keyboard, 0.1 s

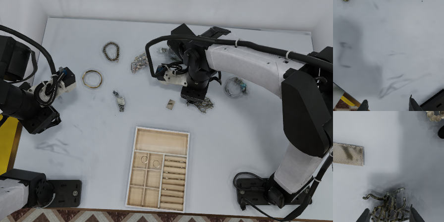R 100 673 280, 1 100 -1, 28 1 96, 40. L -265 571 178, 11 99 11, 71 0 -70, 40. Camera 702, 3 95 32, 100 -3 0

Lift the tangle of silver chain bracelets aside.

R> f1 s2 q4 z8
